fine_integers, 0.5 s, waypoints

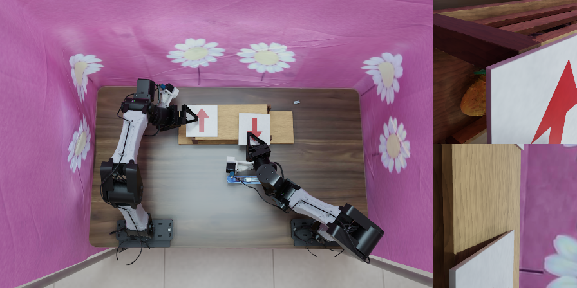R 304 -56 134, 89 34 -31, 33 1 95, 46. L 371 158 117, -1 -73 -68, 2 -68 73, 95. Camera 82 57 1314, 17 0 -99, 0 -100 0
30439,-5634,13408,13071,16977,13315,4578,37089,15808,11678,23202,209,-165,9460

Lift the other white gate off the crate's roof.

30507,-5609,13823,12992,16887,13405,0,37370,14571,13243,19057,5,-307,9460
